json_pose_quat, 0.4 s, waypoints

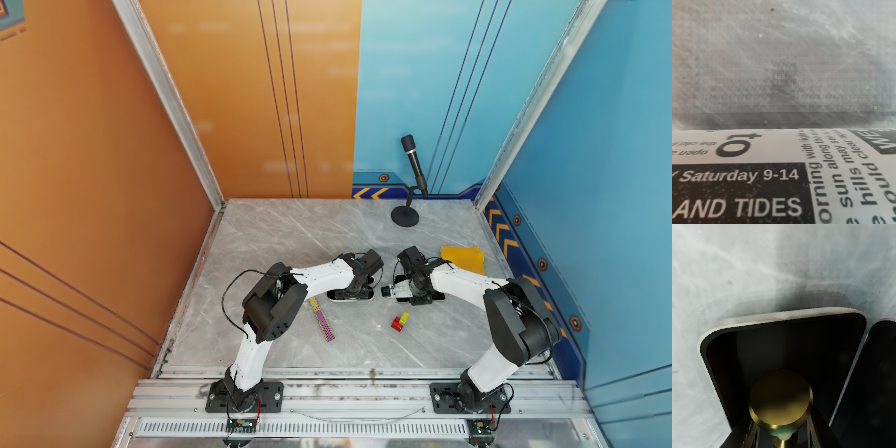R 300 -212 23, 27 -15 -95, 96 7 27, 31. L 299 10 20, 24 0 -97, 1 -100 0, 50. Camera -133 54 880, 65 1 -76, 0 -100 0
{"right": {"position": [0.300, -0.212, 0.023], "rotation": [0.154, 0.680, 0.716, 0.039], "gripper": 0.031}, "left": {"position": [0.299, 0.010, 0.020], "rotation": [0.001, 0.992, 0.004, 0.122], "gripper": 0.050}}

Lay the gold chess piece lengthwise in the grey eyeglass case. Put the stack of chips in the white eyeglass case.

{"right": {"position": [0.295, -0.209, 0.047], "gripper": 0.039}, "left": {"position": [0.296, 0.011, 0.113], "rotation": [0.001, 0.992, 0.009, 0.122]}}
